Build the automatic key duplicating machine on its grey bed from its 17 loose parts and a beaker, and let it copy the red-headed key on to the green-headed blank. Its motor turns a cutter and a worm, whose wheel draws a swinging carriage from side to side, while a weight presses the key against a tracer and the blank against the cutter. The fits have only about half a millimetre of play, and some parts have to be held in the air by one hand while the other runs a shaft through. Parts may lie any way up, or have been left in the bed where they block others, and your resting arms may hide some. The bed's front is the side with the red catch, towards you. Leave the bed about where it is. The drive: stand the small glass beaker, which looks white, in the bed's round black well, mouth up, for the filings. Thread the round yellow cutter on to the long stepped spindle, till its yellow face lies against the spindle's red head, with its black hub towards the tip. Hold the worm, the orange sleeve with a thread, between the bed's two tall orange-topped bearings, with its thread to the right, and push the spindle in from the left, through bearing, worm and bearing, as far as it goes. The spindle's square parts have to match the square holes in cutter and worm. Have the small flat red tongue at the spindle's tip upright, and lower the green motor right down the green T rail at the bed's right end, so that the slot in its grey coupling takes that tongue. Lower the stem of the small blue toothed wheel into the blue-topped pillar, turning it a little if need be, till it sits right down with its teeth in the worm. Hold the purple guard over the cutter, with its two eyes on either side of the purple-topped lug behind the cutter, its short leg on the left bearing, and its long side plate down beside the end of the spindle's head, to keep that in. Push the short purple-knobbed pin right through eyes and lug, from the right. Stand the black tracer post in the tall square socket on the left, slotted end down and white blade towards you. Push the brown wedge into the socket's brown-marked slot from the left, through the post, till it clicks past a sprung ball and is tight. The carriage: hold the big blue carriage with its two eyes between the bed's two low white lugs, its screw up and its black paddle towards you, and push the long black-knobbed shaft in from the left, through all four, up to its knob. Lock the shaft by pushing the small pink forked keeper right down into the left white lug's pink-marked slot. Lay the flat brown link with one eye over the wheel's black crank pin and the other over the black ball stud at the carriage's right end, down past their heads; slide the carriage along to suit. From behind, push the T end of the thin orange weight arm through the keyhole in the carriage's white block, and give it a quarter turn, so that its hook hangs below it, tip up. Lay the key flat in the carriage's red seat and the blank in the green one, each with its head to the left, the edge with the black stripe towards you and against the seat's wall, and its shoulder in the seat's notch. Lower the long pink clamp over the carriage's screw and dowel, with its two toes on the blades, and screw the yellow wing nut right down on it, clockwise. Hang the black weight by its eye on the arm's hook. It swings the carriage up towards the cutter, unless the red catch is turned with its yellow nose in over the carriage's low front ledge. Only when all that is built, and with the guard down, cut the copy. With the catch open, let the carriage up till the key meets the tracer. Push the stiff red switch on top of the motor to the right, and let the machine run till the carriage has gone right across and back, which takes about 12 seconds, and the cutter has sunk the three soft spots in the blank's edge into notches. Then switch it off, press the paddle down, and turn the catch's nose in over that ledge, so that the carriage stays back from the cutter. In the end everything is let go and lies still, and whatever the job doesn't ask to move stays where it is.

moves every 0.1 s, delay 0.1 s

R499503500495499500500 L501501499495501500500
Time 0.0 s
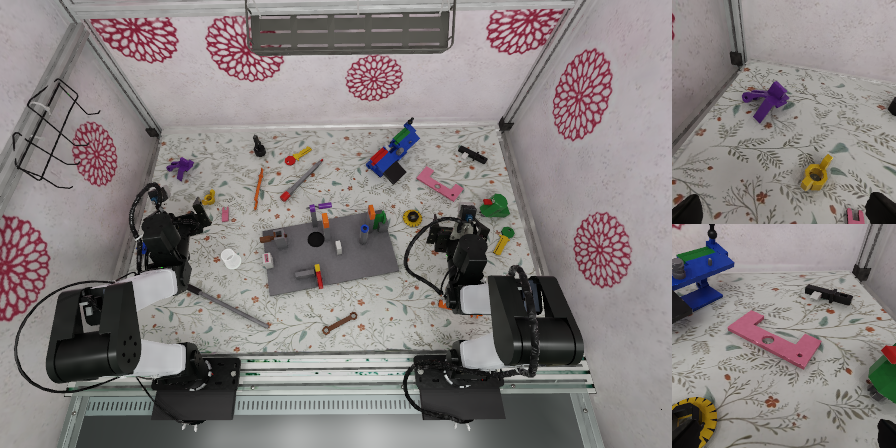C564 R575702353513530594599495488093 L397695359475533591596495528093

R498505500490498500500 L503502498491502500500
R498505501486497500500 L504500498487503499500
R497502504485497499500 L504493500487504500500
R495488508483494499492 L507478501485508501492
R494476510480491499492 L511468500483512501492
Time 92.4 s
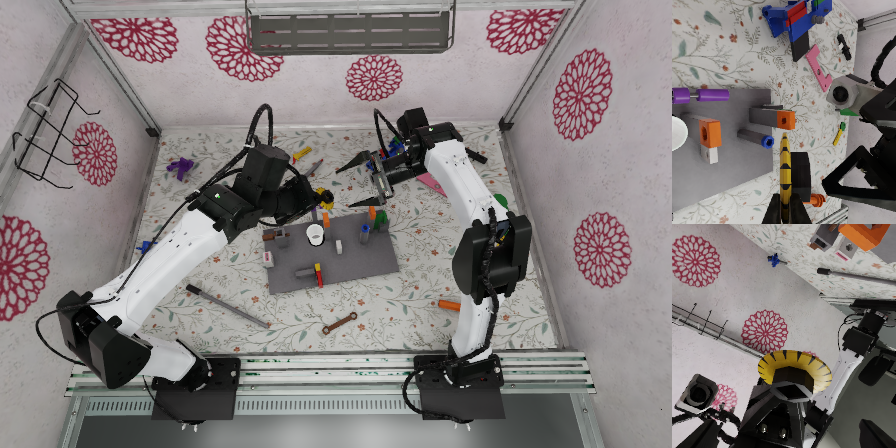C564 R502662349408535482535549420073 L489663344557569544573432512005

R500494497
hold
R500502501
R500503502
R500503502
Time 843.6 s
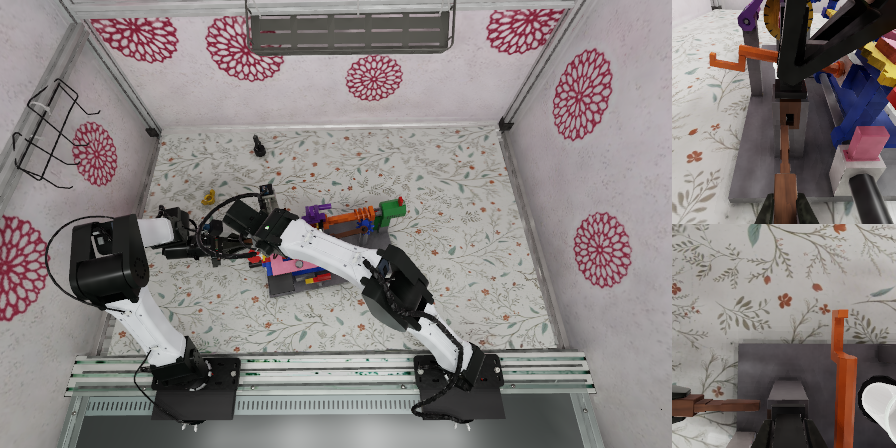C564 R460701342488586550598501521014 L441711338594527519520500402011

R500507500
R500507501
R500507500
R500507500
R500507500
R501507501
R500507501 L502500498
R500507500 L505499496
R500507500 L507499495499500501490
R500507500 L505499498
R500507500 L502500501
R501507501 L500502502
R501507501 L500502501
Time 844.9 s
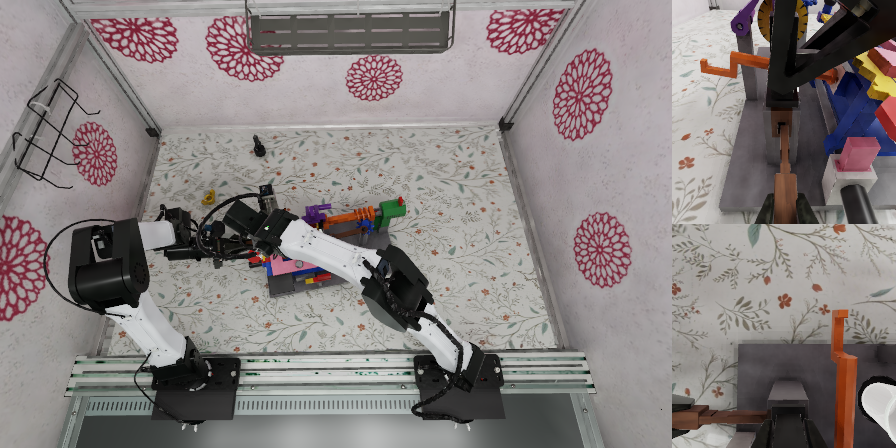C564 R460701342488585551598501521014 L443710337594527519520499402011

R500507500 L500502500
R500507500 L500502500
R500507500 L500502499
R501507501 L500502499
R501507501 L500502499
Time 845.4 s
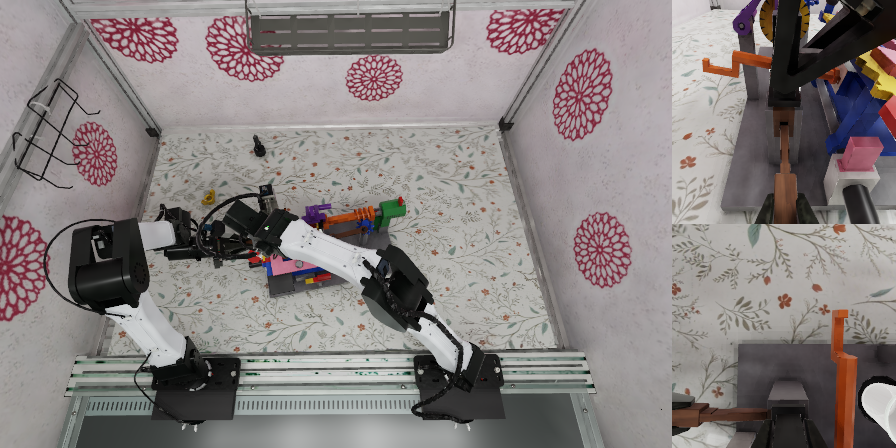C564 R460701342488585551598501521014 L443710337594527519520499402011

R500507500
R500507500
R500507500
R501507500
R501507500
R501507500 L501500502
R501507501 L501500503
R501507501 L502500503
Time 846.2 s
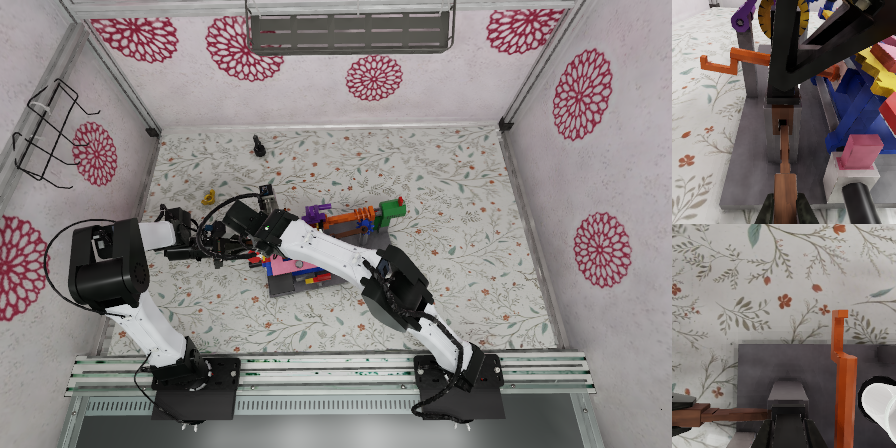C564 R460701342488585551598501521014 L443710337594528519520499402011

R500507500 L502500503
R500507500 L503500503
R500507500 L504500504
R500507500 L506500503
R500507500 L508500502
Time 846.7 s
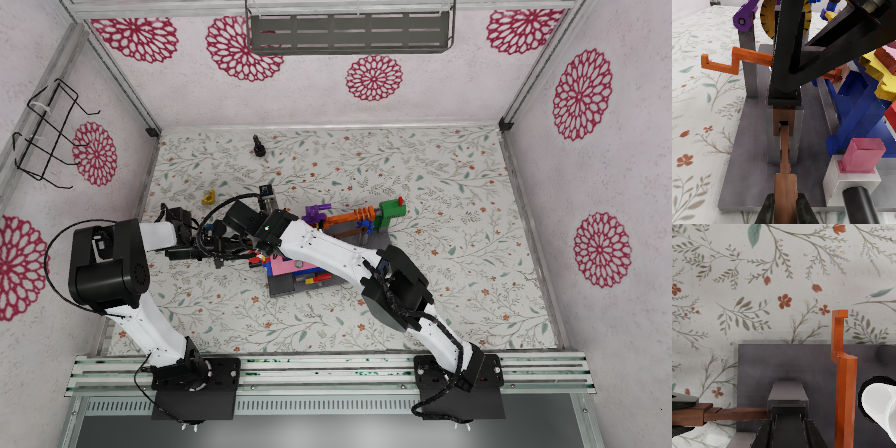C564 R460701342488585551598501521014 L444710337594528519521498402011

R501507500 L505499501
R501507500 L503499501
R500506500 L502499501
R500506500
R500507500
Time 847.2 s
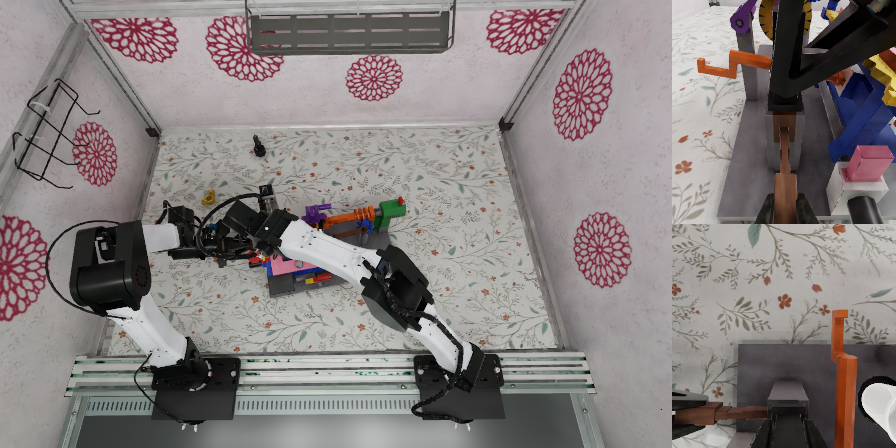C564 R460701342488585551598501521014 L445711337594528519521499402011

R500506500
R500506500
R500506500
R500506500
R500506500
R500506500
R500506500
R500506499
R500506499 L504499503
R500506499 L508499506501499501490
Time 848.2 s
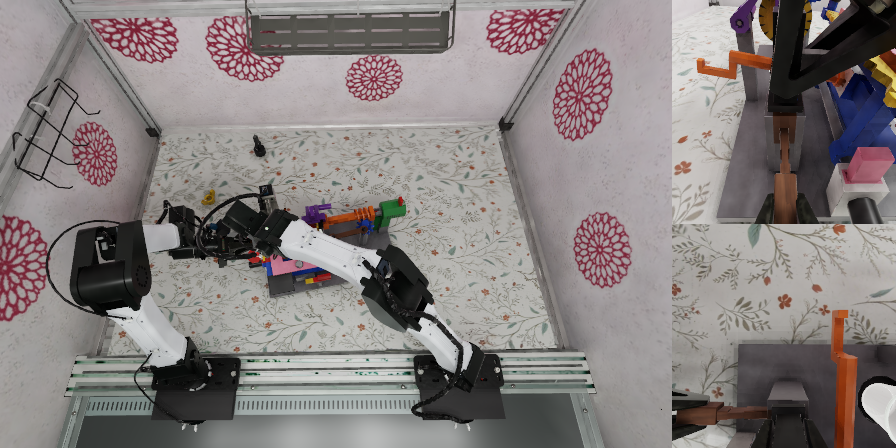C564 R460701342488585551598501521014 L445711338594528519520498402011

R500506500 L507499506
R500506500 L507499506
R500506500 L506500506
R500506499 L506500505
R500506499 L507500504501500501490
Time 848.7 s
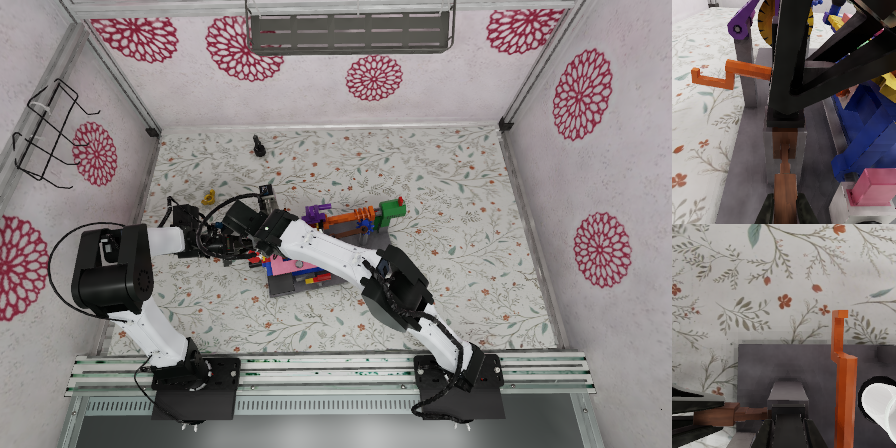C564 R460701342488585551598501521014 L449710338594528519521498402011

R500506499 L507500502
R500506500 L507500502
R500506500 L504500501
R500506500 L503500501
R500506499
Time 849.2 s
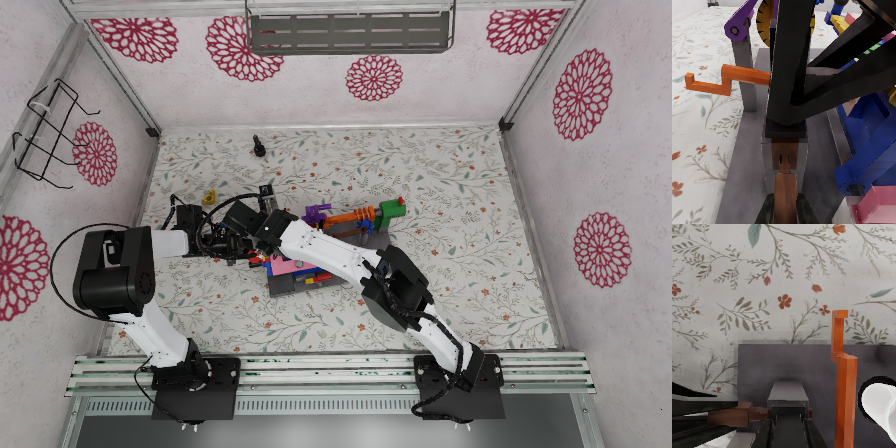C564 R460701342488585551598501521014 L451710339594529520521499402011

R500506499
R500506499
R500506499
R500506500
R500506500
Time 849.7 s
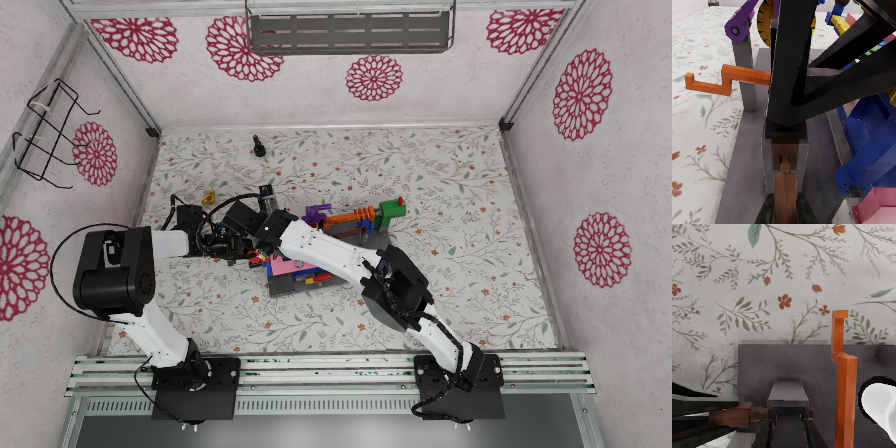C564 R460701342488585551598501521014 L451711339594529520521499402011

R500506499
R499506499
R500506499
R500506500
R500506499
R500506499 L502499501
R500506499 L503498502
R500506499 L504498502
R500506499 L504499502
R500506499 L504500502
R500506499 L505502502
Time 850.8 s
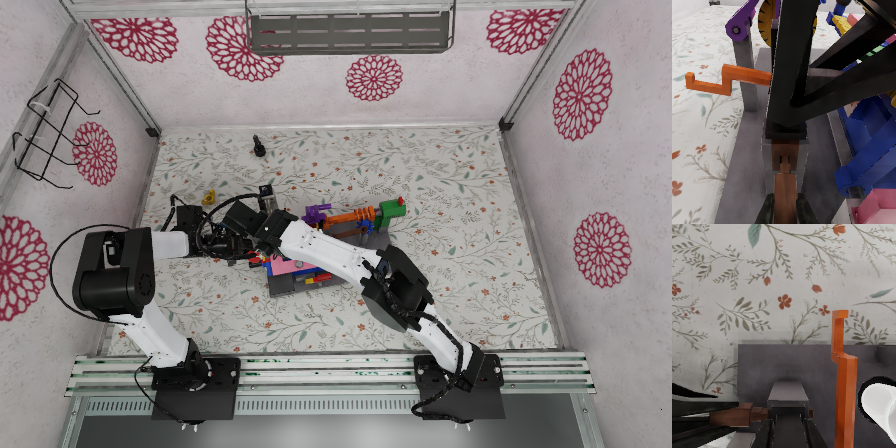C564 R460701342488585551598501521014 L451711339594529520522498402011

R500506499 L505502502
R500506499 L505502501500502500490
R500506499 L505500501
R500506499 L506499501
R499506499 L506498502
R499506499 L506497503501502500490
R499506499 L506499502
R500506499 L507501502
R500506499 L507500502
R500506499 L507500502
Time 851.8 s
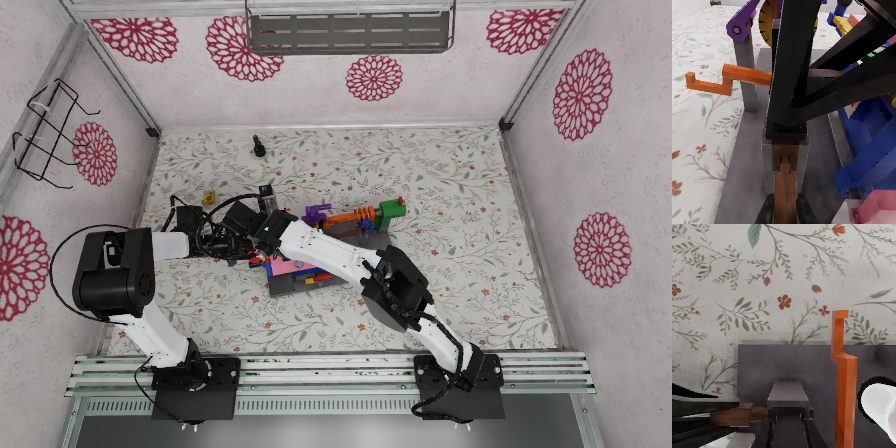C564 R460701342488585551598501521014 L451711339594529521522498402011

R499506498 L506500502
R499506498 L506500502
R499506498 L506500502
R499506499 L506500502
R499506499 L506500501
R499506499 L506500502
R499506498 L506500502
R499506498 L506500502
R499506498 L506500502
R499506499 L506500502
R499506499 L506500501
R500504499 L506500502
R500502500500500500490 L506500502
R499502500 L506500502
R499502500 L506500502
R499502500500500500518 L506500501
R500502500500500500518 L506500502
R500502500500500500515 L505500502
R501491499 L504500501
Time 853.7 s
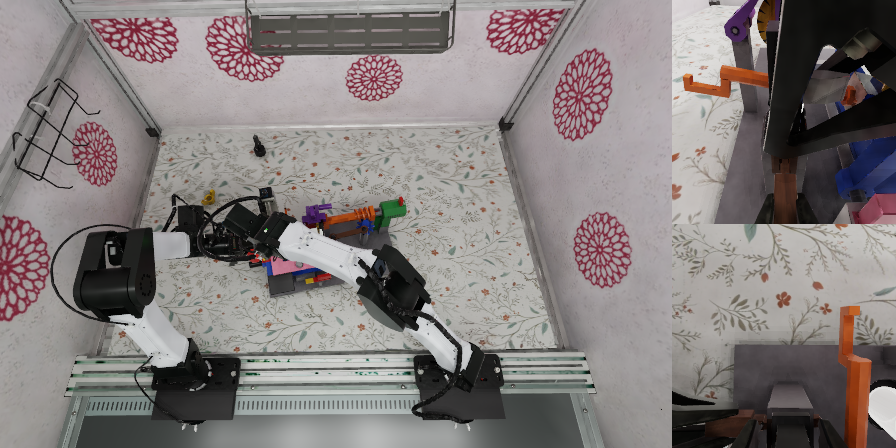C564 R459705343490585551598499521030 L452711339593529520522499402011

R500483499 L504500501
R500483499 L504500501
R501483500 L504500501
R501483500 L504500501
R500483500 L504500501
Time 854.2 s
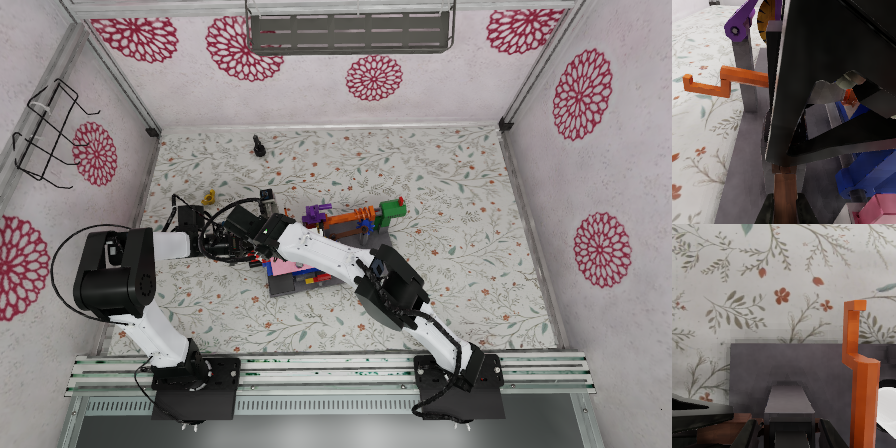C564 R460706342490586551598499521030 L452711339593529520522499402011

R499484500 L504500501
R498487501 L504500501
R498492501 L504500501
R501488499499500499500 L504500501
R505483497498500497500 L504500501
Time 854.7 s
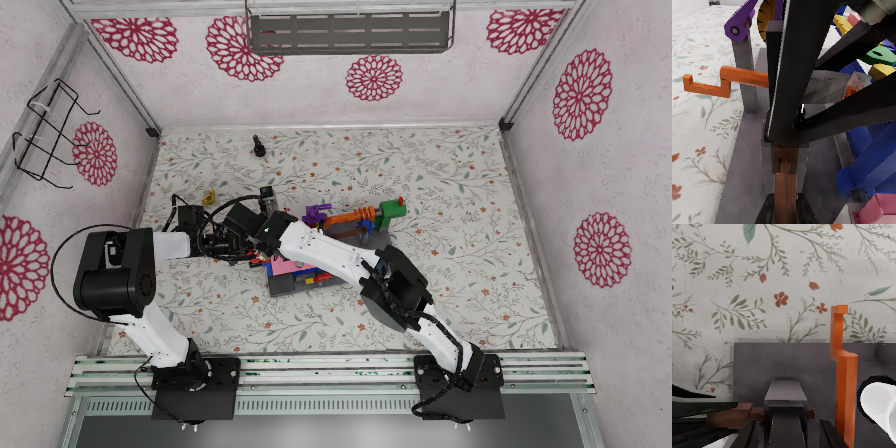C564 R460702342490585551598499521030 L452711339593529520522499402011

R504475498 L504500501
R504477499499500498500 L504500501
R507482497498500496500 L504500501
R510487496497500494500 L504500501
R509483500496497495500 L504500501
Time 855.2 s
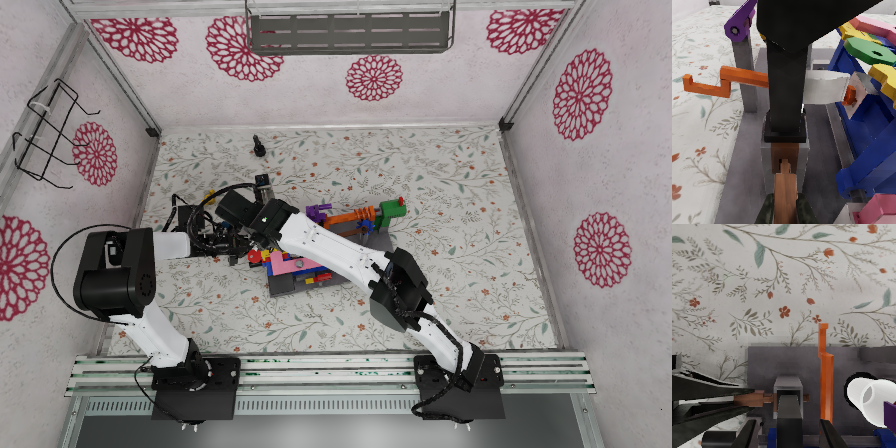C564 R460688342488585552598501521030 L452711339593529520522499402011

R506480505496493496500 L504500501
R517489512495492495496 L504500501
R529504518493492492500 L504500501
R539516519491492489500 L504500501
R542509516492491492492 L502500500500501499490
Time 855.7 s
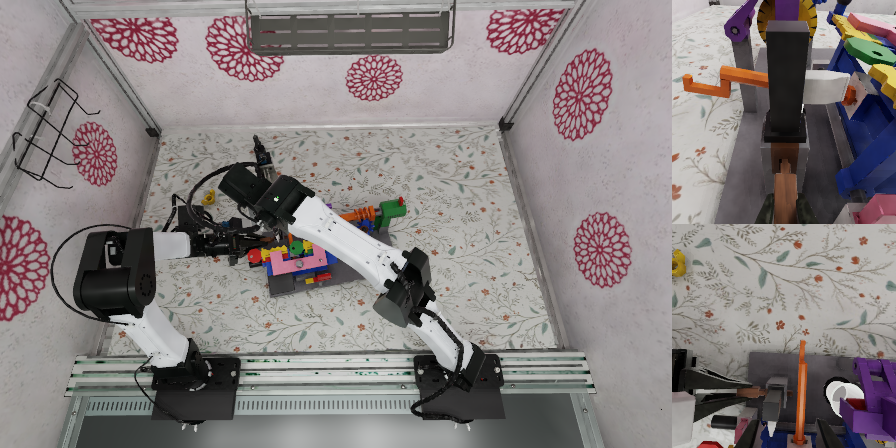C564 R465675346485585550597501526027 L452711339593529520522499402011

R541499512494489495492 L500500500499500499490
R539492510496488497495 L498500499
R536492510497488499492 L498500499
R536498510497488499492 L498500499
R537503509496488499500
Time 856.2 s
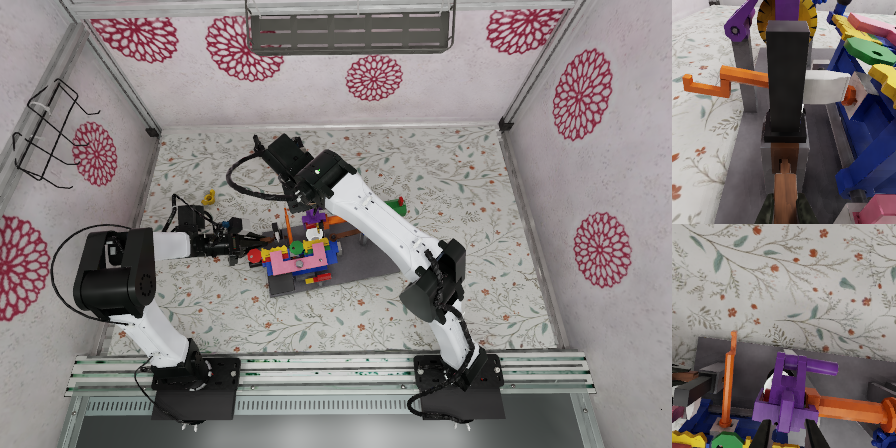C564 R484672351487589544594497534014 L452711339593529520522499402011

R522506507497490499500
R522506505498490500495 L498500499499500499514
R525508503498489500495 L498500499499500499505
R534508501497488500500
R525504505499491501500 L497499501
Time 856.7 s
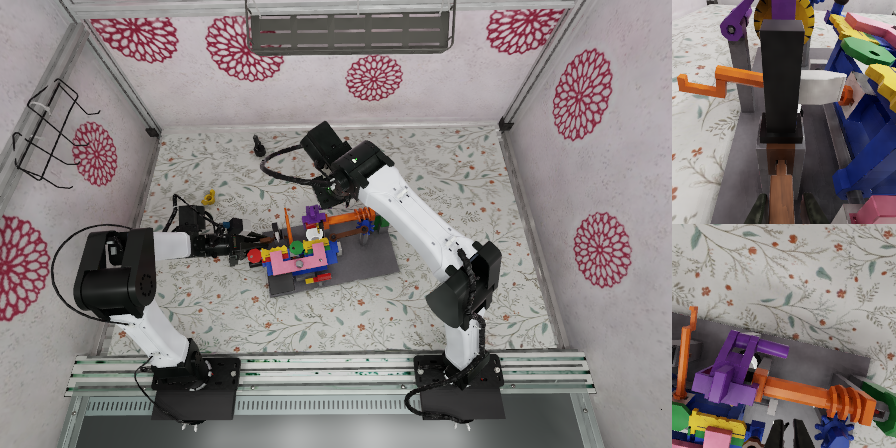C564 R498671352485591538590497543004 L452711338594530519521498402018

R524504503500490502496 L497499502
R525509499500489502500 L497499502
R532514496498487501500 L498499502
R524510501499490502500 L499499502
R522510500501490503500
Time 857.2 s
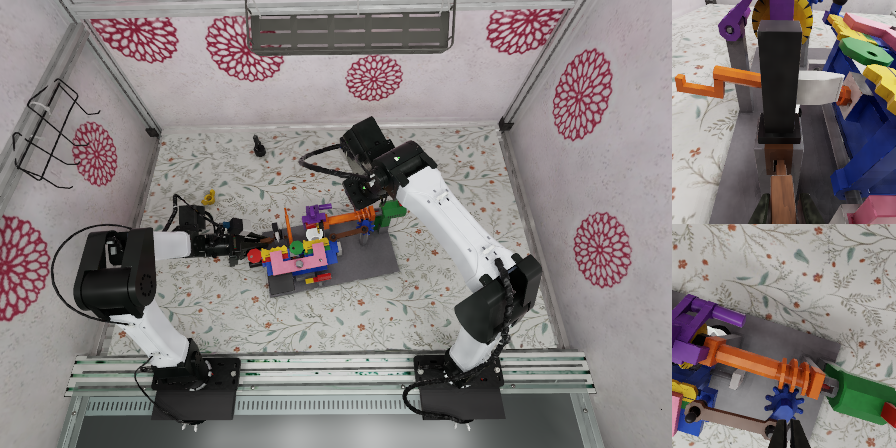C564 R514669351481591537587498549000 L452711338594529519520498402016

R523515495501488503500
R530519490501487502500
R534518492503487503500 L496496496498500500500
R531519492505486504500 L493491492496500500500
R527522491505485504500 L491486488495500500500
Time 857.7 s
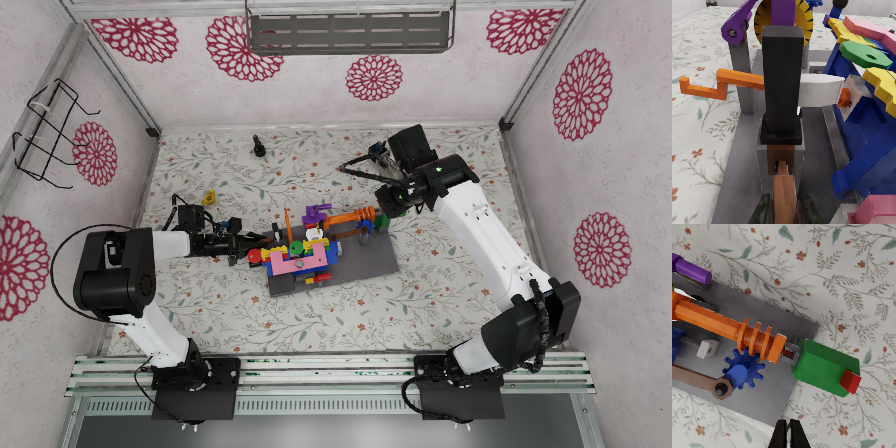C564 R529672347477590536582498557000 L451710338594529519521497402016

R523530494506486504500 L490479489496500500500
R521535498507488504500 L490474491
R518538500508490504500 L490474492498500500500
R507542506505492504500 L490479498493499502500
R497544511503494503500 L489485502488497503500
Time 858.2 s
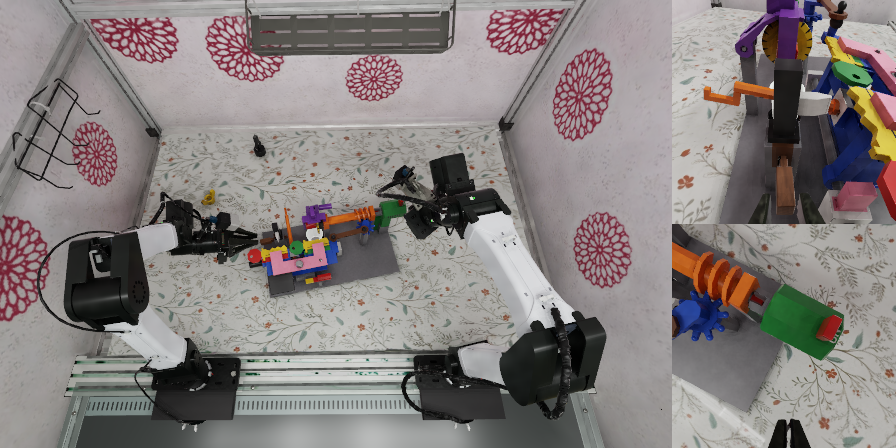C564 R542683342472588539577497564000 L447703338593530520522494403016

R490543514501495503500 L490489505486496504500
R489543514498496502500 L489497508481495507505
R488543513495497502500 L489504510475493510505
R490534510495497502500 L487509514472492511512
R491526505496497502500 L486515513469490512509
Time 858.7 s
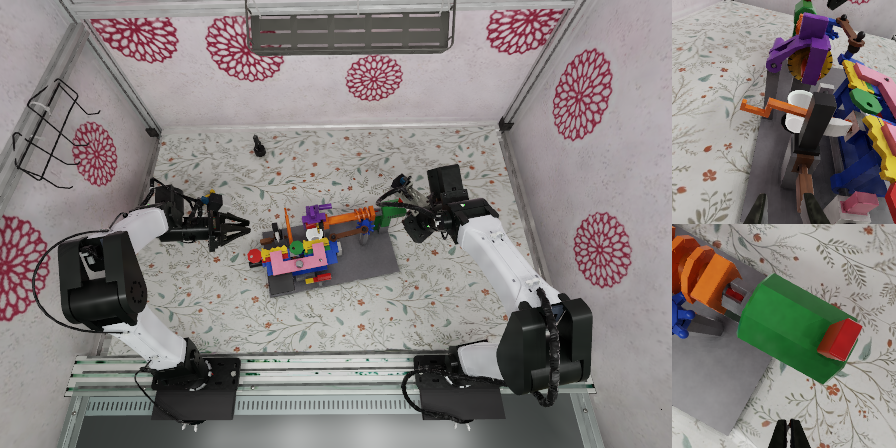C564 R541693346471587539576496565000 L443696344592534520527483405022

R492519501497498502500 L487518511467489513513
R493517499497498502500 L487518509467489513509
R493518498496498502500 L487517510468488513512
R494518497496498502500 L486518509468488513508
R495517497496498502500 L486519508468486514512
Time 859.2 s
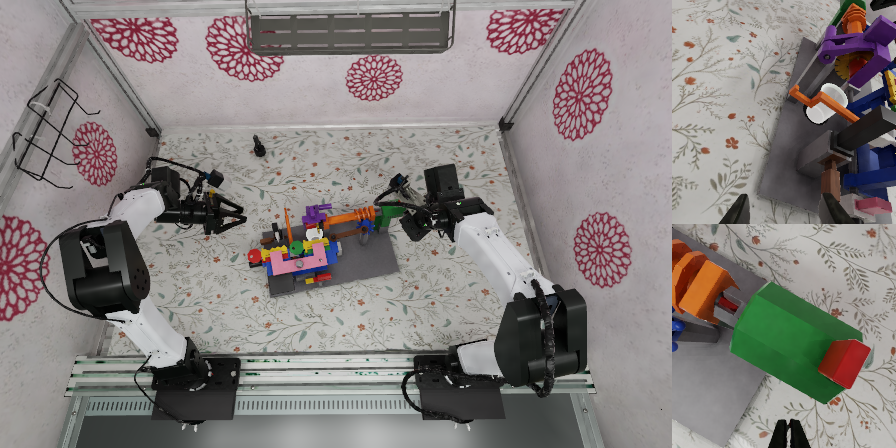C564 R540695347470587539575496566000 L438697352585548519541459419042

R496512497497499501500 L485518508469486514509
R497504499 L485518507470485515512
L484517507471484515508
L484518506471484515511
L484517506472483515507
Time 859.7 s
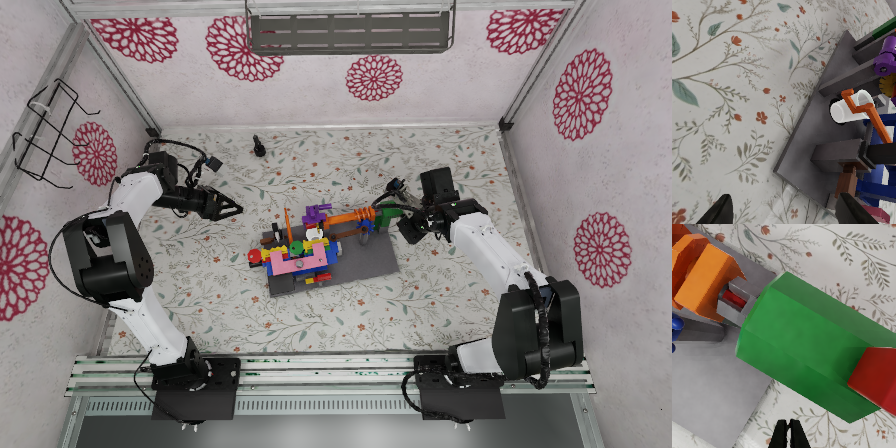C564 R539699346468588536574499567000 L433699359576562516559443442060

L484517505472483515508
L484517504473482516505
L484516504474482516500
L483516503475481516500
L482516503475480516500
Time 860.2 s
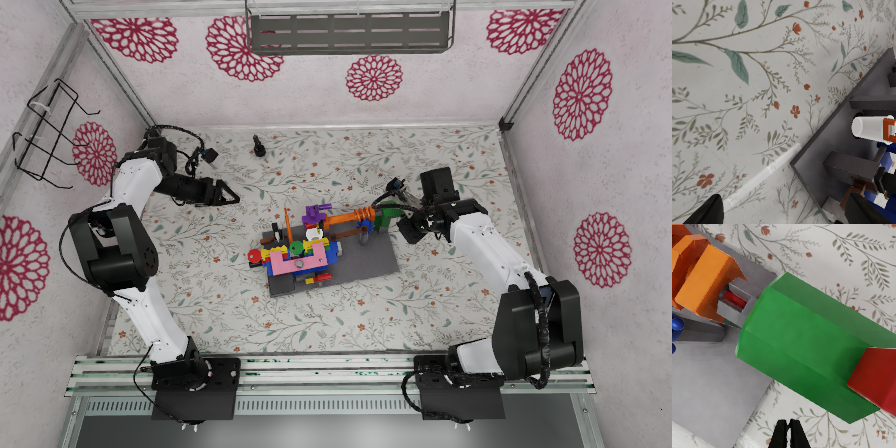C564 R539699346468588536574499567000 L427701365566574513574439472069

L481516502476480517500
L481516502477479517500
L481515501478479517500
L481515501479478518500
L480514502479478518500
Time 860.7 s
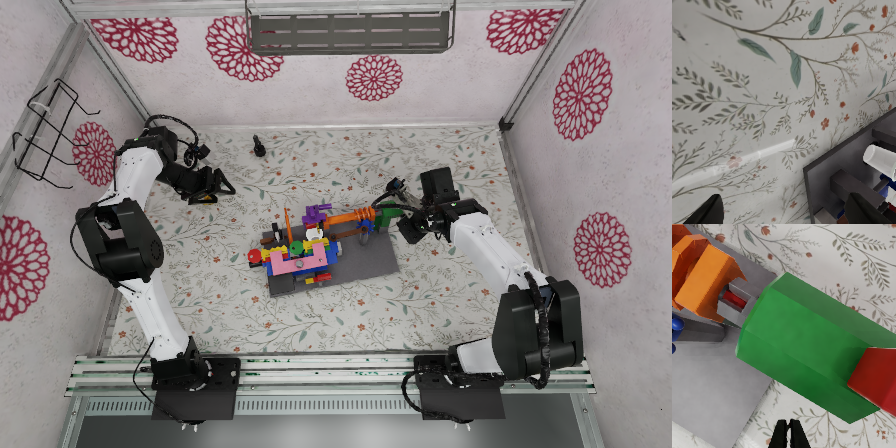C564 R539699346468588536574499567000 L422703370553584510584446504069

L480514501480477518500
L479514501481476518500
L478514498482476519500
L478513499483475519500
L478512499484475519500
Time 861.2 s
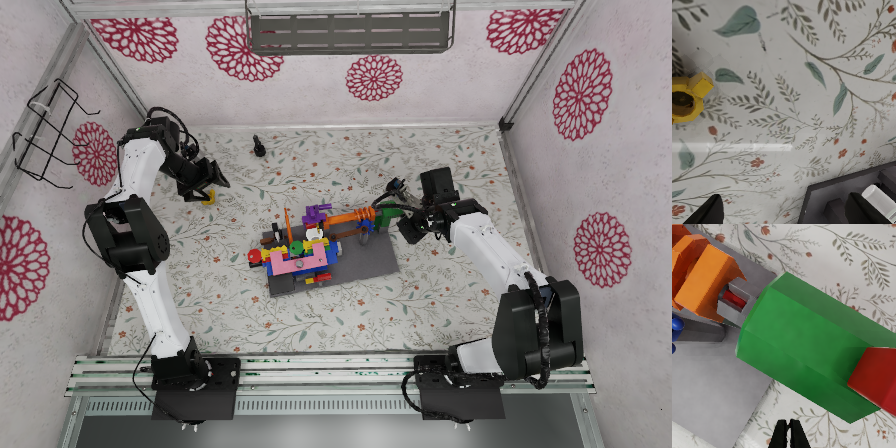C564 R539699346468588536574499567000 L416705374539592507585461536069

L477512500485475520500
L477512499486474520500
L476511499487474520500
L477511498489475519500
L478510499490477519500
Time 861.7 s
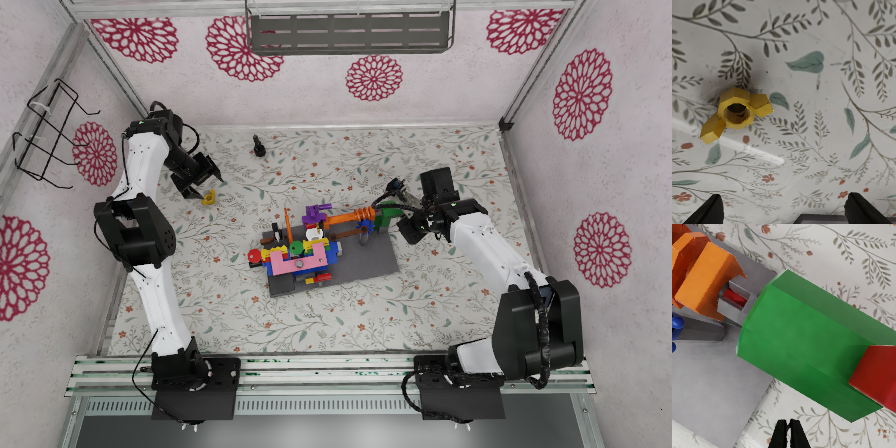C564 R539699346468588536574500567000 L410706378523597506575479563069

L483510496492483515500
L485509497493486514500
L486509497494487514500
L488508498494490513500
L489510497495491512500
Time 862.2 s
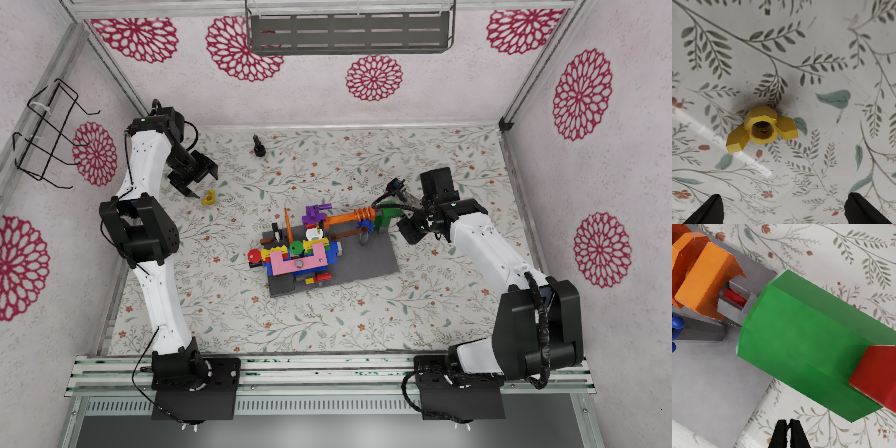C564 R539699346468588536574500567000 L406708380513599505562488577069

L489511497495491512500
L489512495495491512500
L489514494494492511500
L491513494495494510500
L492512494495496509500
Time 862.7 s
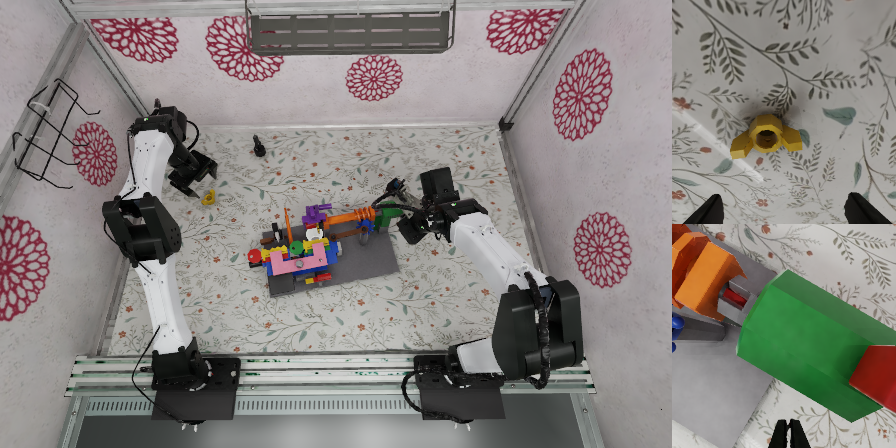C564 R539699346468588536574500567000 L405709380509600504555492583069

L493511494495498509500
L493509494495499509500
L493509494495499508500
L494509494496499508500
L494506495497499507500
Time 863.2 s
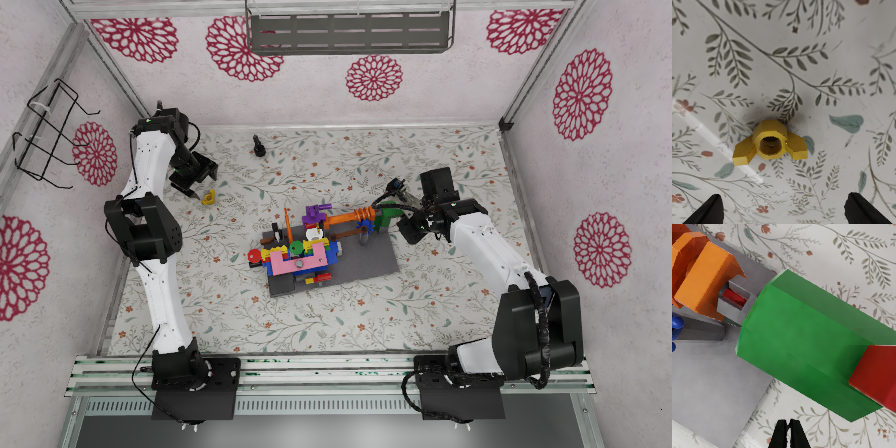C564 R539699346468588536574500567000 L404710380506600503554494584069

L494503496498500506500
L495501497498500504500
L496500498
L498500499
hold
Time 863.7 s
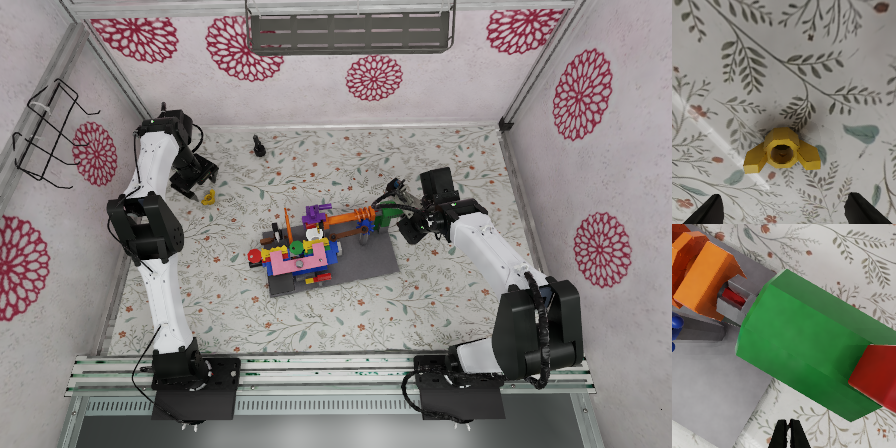C564 R539699346469588536574499567000 L403712379501600500554500584069

hold
hold
hold
hold
hold
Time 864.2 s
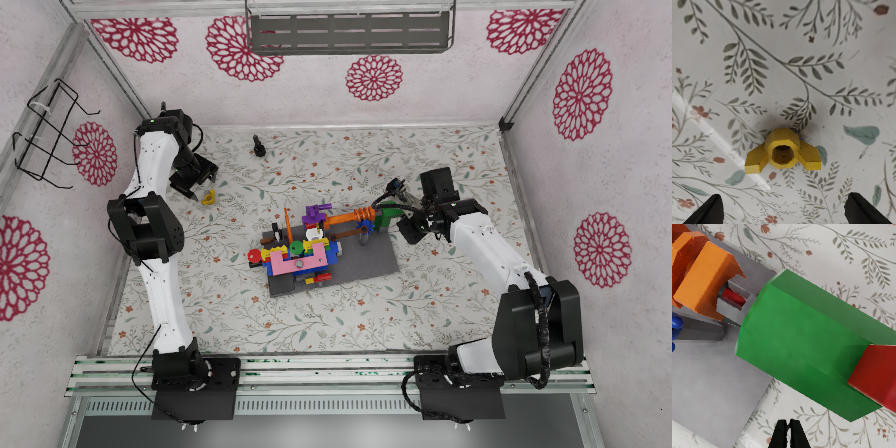C564 R539699346469588536574499567000 L403711379500600500554500584069

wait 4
L499509504502496500500
L499516507504493500500
L499517506504493500500
L499516504503495500500
L499509505504497501500
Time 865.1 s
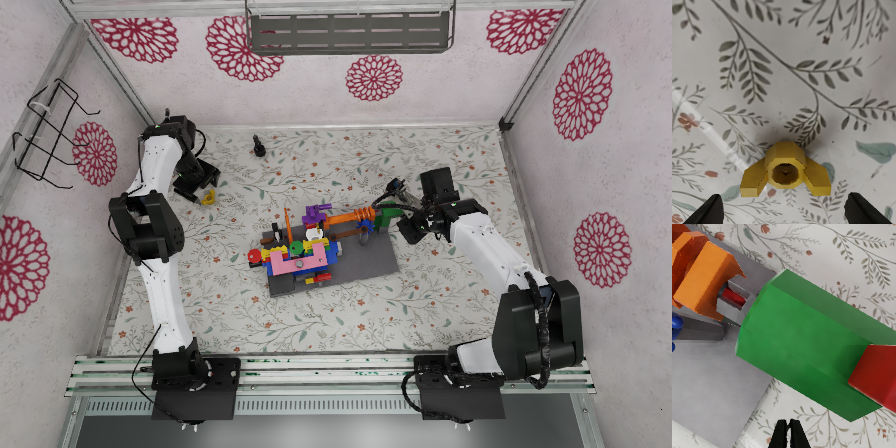C564 R539699346469588536574499567000 L403717379500600499550501586069

L499505503503498500500
L499504502502498500500
L499503503503499500500
L500505501
L500506499501499500500
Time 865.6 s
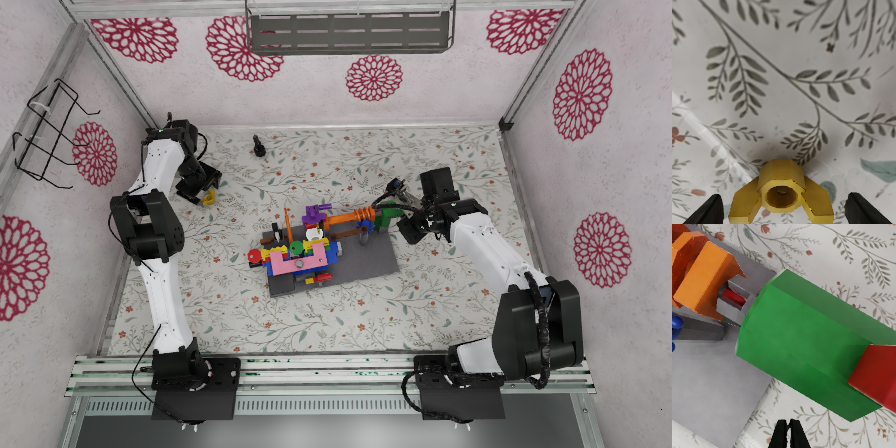C564 R539699346469588536574499567000 L403721379500600500549500587069

L500504499
L500503499
L500504498500499500500
hold
L499496501
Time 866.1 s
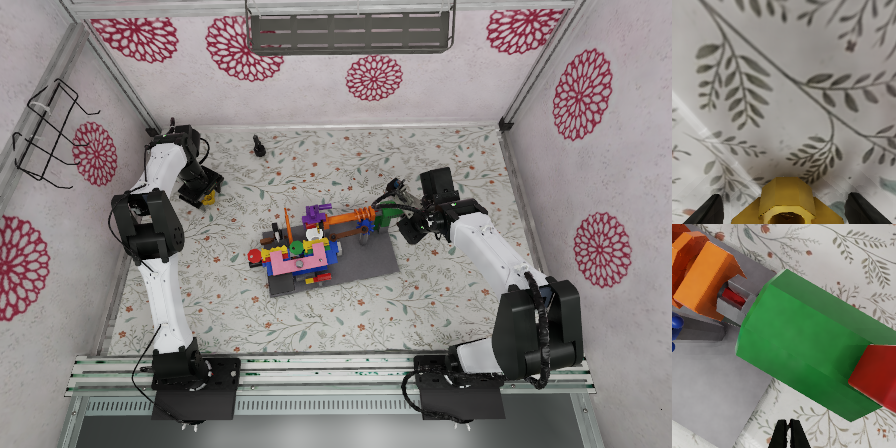C564 R539699346469588536574499567000 L403725378500600499549500587069

L499496502
L499496502
L500496502
L500496501
L500497501
L499497501
L500497501
L500497501
L500497501
L500497501
L500497500
L500497501501500500460
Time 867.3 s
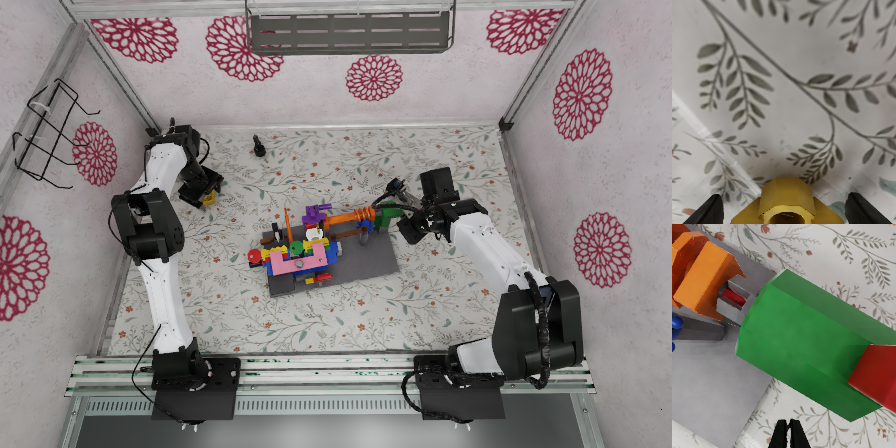C564 R539699346469588536574499567000 L403725378500600499548500588069

L500497500501500500460
L500497500501500500460
L500497500501500500460
L500498499500500500460
L500499499500500500460
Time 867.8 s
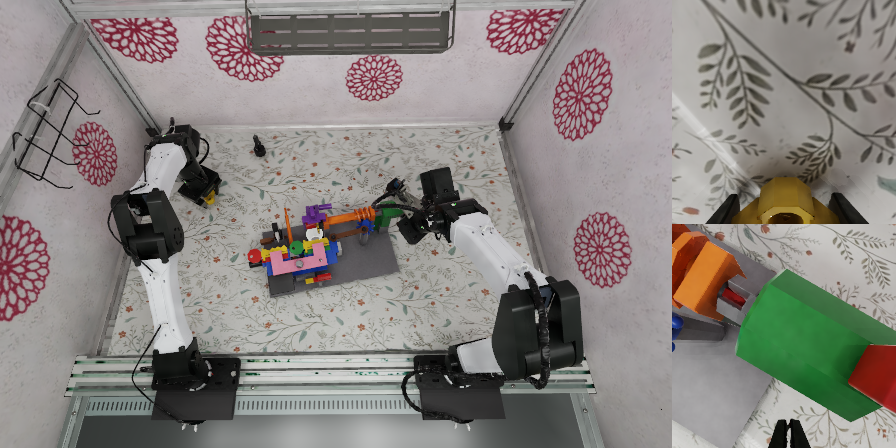C564 R539699346469588536574499567000 L403724379500600500548500588051

hold
hold
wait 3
L500489495498500500490
L501479489495501500490
L510465493497505501490
